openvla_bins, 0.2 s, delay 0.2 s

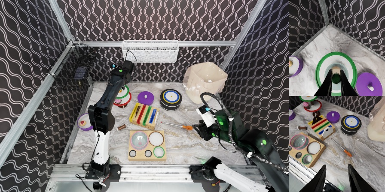R 266 141 639, -35 -4 93, 86 -40 31, 44. L -183 -92 884, -44 3 90, 77 -50 40, 16. Camera 870, -1 -63 -77

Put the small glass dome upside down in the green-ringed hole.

120 119 130 139 104 127 165 131 125 121 130 135 126 0
